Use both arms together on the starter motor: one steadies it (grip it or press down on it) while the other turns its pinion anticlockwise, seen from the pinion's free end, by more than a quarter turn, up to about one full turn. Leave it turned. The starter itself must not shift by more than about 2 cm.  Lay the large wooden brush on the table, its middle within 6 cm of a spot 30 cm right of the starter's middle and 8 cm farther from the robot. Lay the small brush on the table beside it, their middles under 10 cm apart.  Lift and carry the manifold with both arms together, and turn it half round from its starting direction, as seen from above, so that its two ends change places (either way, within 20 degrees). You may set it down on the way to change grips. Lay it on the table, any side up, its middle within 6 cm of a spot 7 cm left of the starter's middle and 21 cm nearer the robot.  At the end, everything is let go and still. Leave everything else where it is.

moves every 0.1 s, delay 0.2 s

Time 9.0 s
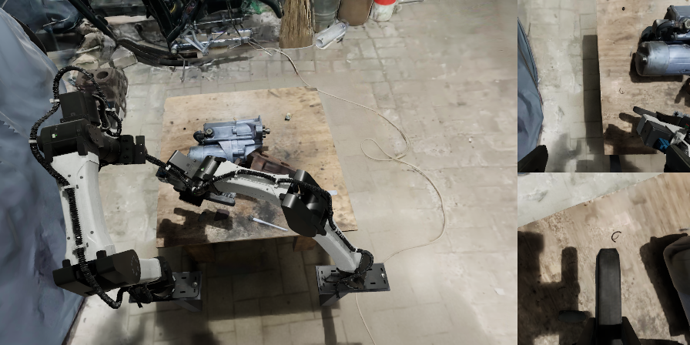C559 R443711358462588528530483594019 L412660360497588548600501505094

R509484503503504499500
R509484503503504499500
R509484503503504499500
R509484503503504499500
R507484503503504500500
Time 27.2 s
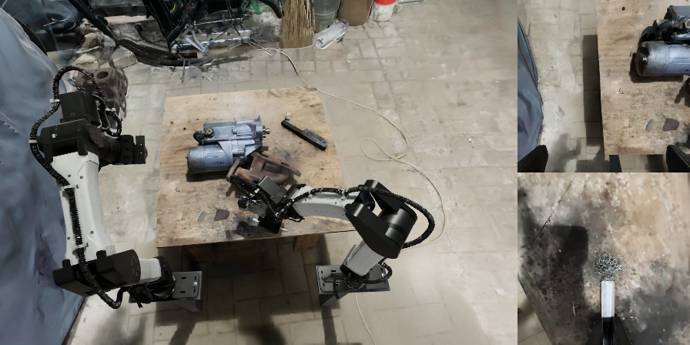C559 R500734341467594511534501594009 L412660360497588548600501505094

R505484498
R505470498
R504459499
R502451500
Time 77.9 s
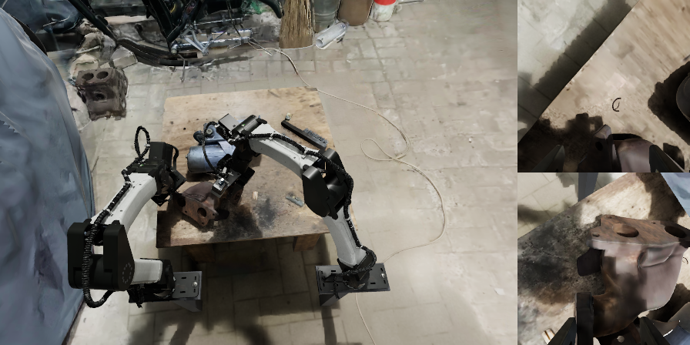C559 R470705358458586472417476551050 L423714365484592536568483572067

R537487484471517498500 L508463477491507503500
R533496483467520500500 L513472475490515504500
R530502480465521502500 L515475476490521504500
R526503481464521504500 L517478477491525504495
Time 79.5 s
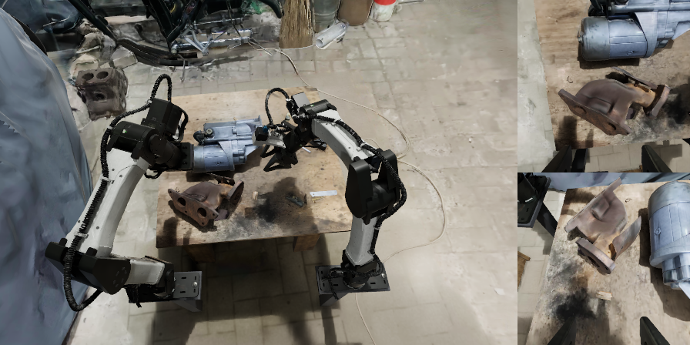C559 R501693373427567483487511599050 L447671360506592538600495496055

R511500510470519515500 L533515520493529504500
R512502514468516516500 L530519521493530504495
R512506517465514517500 L529521523494530503495
R510510521463513518500 L526525524494530503495
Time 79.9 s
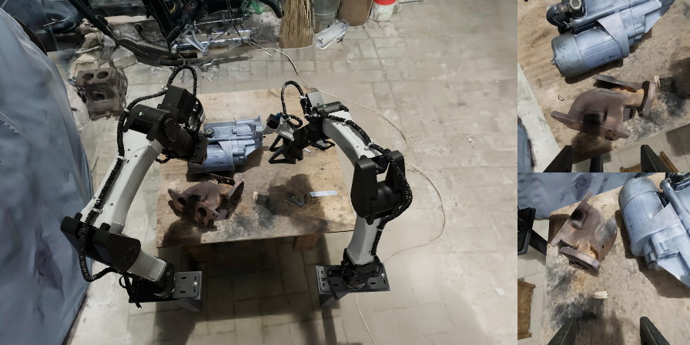C559 R506691379421560492509525596050 L455672367512594533595499469052

R509514521461512519500 L524528524494530502500
R508514517459512519500 L521530527495530502500
R507513517459512519500 L518532528495530501500
R506513518459513519500 L514534529496530501500
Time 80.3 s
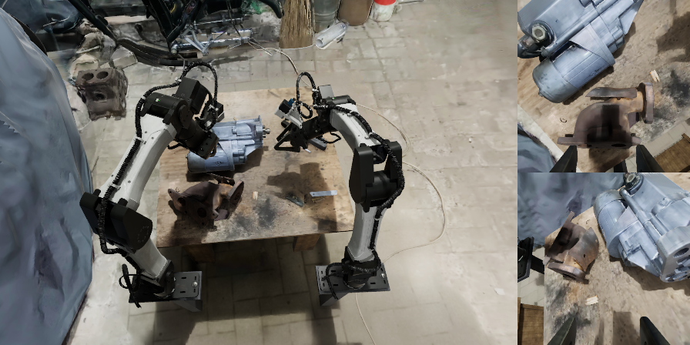C559 R511692391415552495521542588050 L461677374516596525582501442047

R505513519458513520500 L511535529496530501500
R505515520458513520500 L510536527496530501494
R505516522458513521500 L509537526496530500494
R505517523458514521496 L508538525496530500495
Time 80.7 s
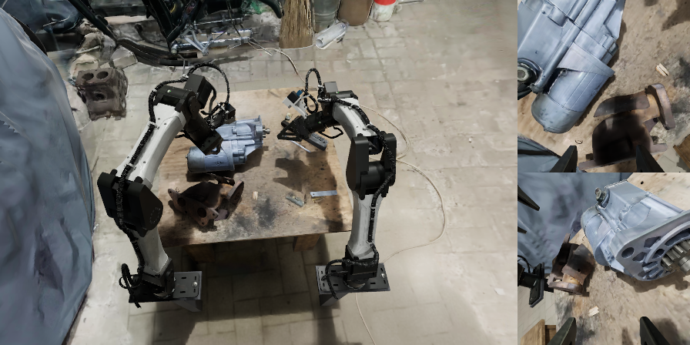C559 R514694401410544497528562573050 L463685383519597517562502422045

R506517525460514521500 L508539524495530500500
R506517529462514521500 L508537521495527500500
R507518532464514521500 L507535516494525500500
R507521532465513521500 L505532510493521500500
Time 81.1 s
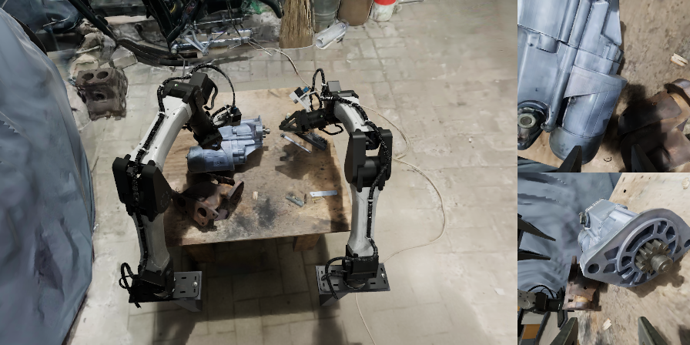C559 R516697410407536501532582548047 L463693392520597512537504407039

R506524531465512521500 L504529506492517500500
R499537525472506522500 L503526500491512500500
R492551518477501523500 L503524496490509500500
R486558505482497522500 L503522493490505500500
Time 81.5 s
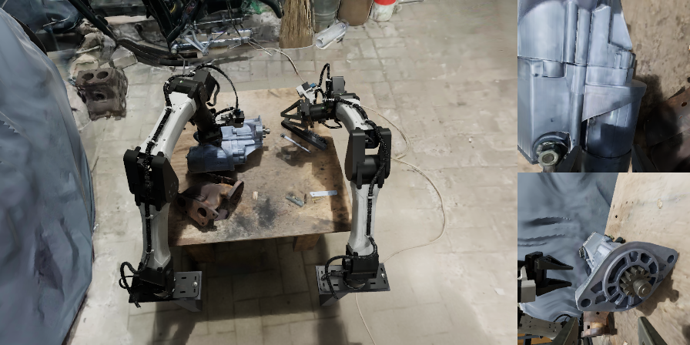C559 R518697423405528511530592524047 L464698398521597510517507402039

R484557495486495520500 L503521492490502500500
R484542488491492516500 L502521491490500499500
R485530485495490513500 L502521491490500499500
R491524484496490509500 L503520491489499499500
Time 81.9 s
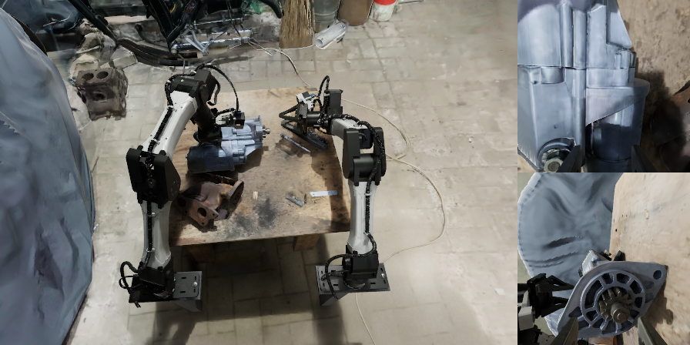C559 R516708429403515517517598510047 L464698399521597509511507401039

R496527482494490506500 L503521491489499499500
R498534481491491504500 L503520491489499499500
R498538480489491504500 L503520491490499499500
R498540480489491503500 L503520492490499499500
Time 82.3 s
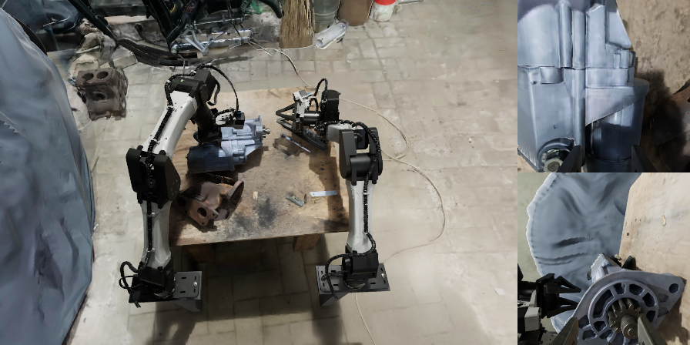C559 R513705430402508516510598515047 L464698399521597509511507401039

R499541480489491503500 L503521492490499499500
R499542480489491503500 L503521492490499500500
R499542480489491503500 L503520492490499500500
R499543480488490502500 L502520492490499499500
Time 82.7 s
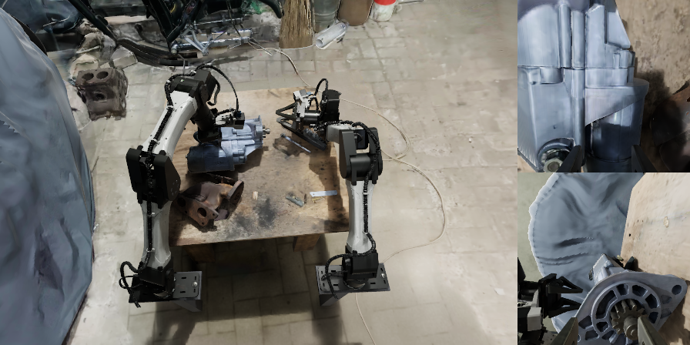C559 R513704430402507517510598516047 L464698399521597509510507401039

R498544480488490502500 L503520492490499499500
R499544480488491502500 L503521492490498500500
R499544480488491502500 L503521492490498499500
R499544480487491502500 L503521492490498499500
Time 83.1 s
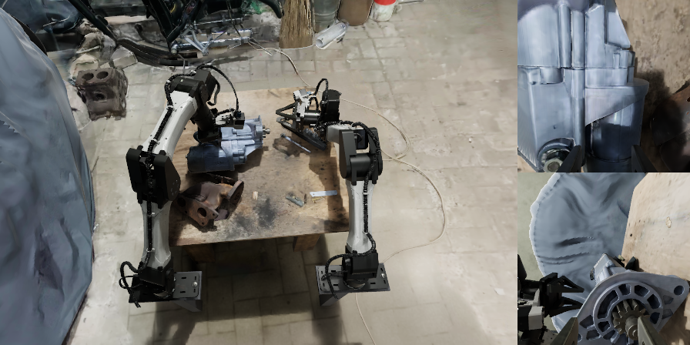C559 R513704430402506516509598517047 L464698399521597509510507401039

R499544480487491502500 L503521492490498500500
R499544480487491502500 L503521492490498499500
R499544480488491502500 L502520492490498499500
R499544480488491502500 L503521492490498499500
R499541482488492502500 L503521492490498500500
R499534484490492502500 L503521492490498500500
R499531484491493502500 L502520492490498500500
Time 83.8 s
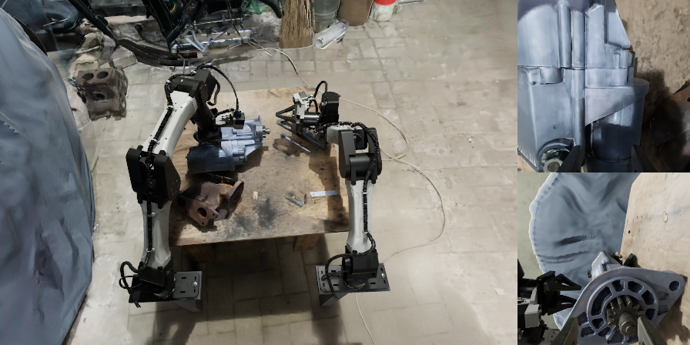C559 R513707429401506515509599514047 L464698399521597509510507401039

R499531485491493501500 L503520492490498499500
R499530485491493501500 L503520492490498499500
R499530485491493501500 L503520492490498499500
R499529485491493502500 L503520492490498500500
R499529485491493502500 L503521492490498499500
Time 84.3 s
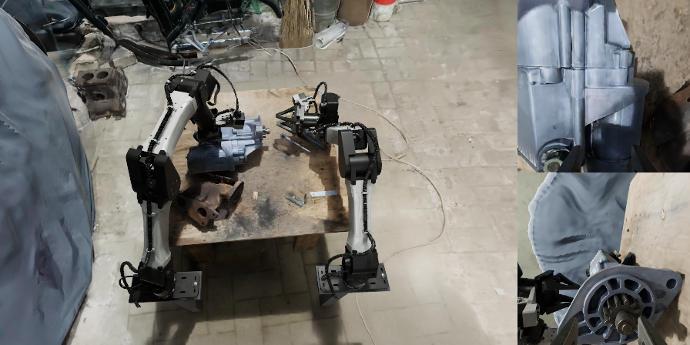C559 R513708428401507514509599514047 L464698399521597509510507401039

R499528485492493502500 L502519492490498500500
R499529485492493502500 L502516492491499500500
R499529485492493502500 L501516492491498500500
R499528485492493502500 L502515493492498500500
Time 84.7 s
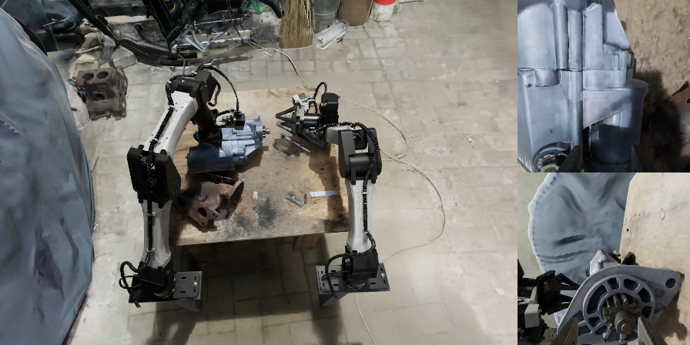C559 R513708428401507514509599513047 L464700399521597507510505401039

R499529485492493502500 L502514494493498499500
R499529485492493502500 L502513494493498499500
R497528484492493502500 L502514494493498499500
R494528482492492501500 L502514494493498500500
R493528481492492501500 L502514494493498500500
R493528481492492501500 L501514494493498500500
R495528482491492501500 L501514494493498500500
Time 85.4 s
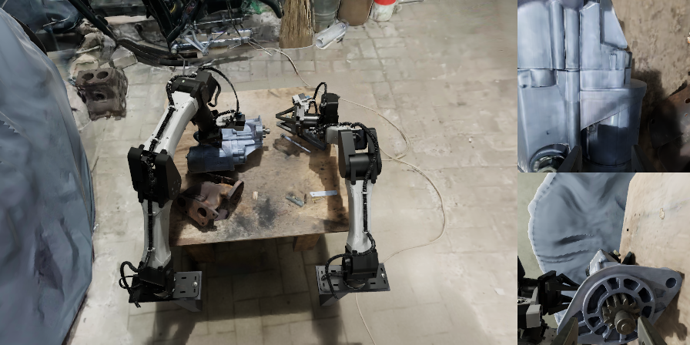C559 R512708428401507514509599513047 L464700399521597506510504401039

R497527483491493501500 L501514494493498500500
R498527484491493501500 L502514494493498500500
R498526484491493501500 L501514494493498500500
R498525484491493501500 L501513494493498500500
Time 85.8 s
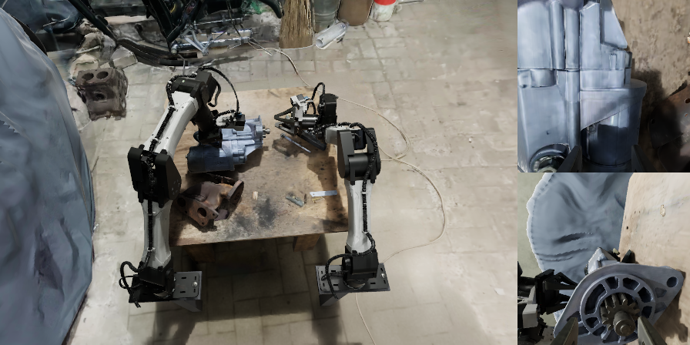C559 R511709427401507513509599513047 L464700399521597506510504401039

R498524485492493501500 L501512494493498500500
R498523485492493502500 L501512494493499500500
R498522485493493502500 L501511494494498500500
R498522486493493502500 L501510495494498500500
